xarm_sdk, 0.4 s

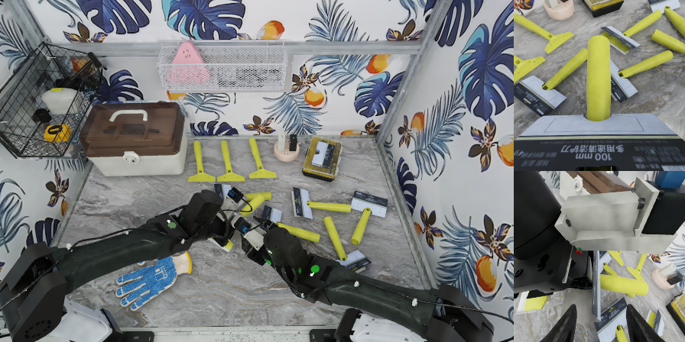R 248 -50 175, 77 51 -38, 64 -64 42, 50. L 289 -4 134, 51 -52 -69, -71 -71 0, 23. Camera -128 -61 883, 62 -1 -78, -1 -100 0
right.set_servo_cartesian([248.2, -50.2, 174.9, 131.5, -55.5, 87.6])
right.set_gripper_position(464)
left.set_servo_cartesian([288.9, -4.3, 133.6, 179.6, -46.7, -44.6])
left.set_gripper_position(209)

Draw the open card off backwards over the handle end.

right.set_servo_cartesian([257.8, -42.3, 166.9, 130.3, -55.1, 89.4])
right.set_gripper_position(461)
left.set_servo_cartesian([288.9, -4.3, 133.9, 179.6, -46.8, -44.6])
left.set_gripper_position(0)
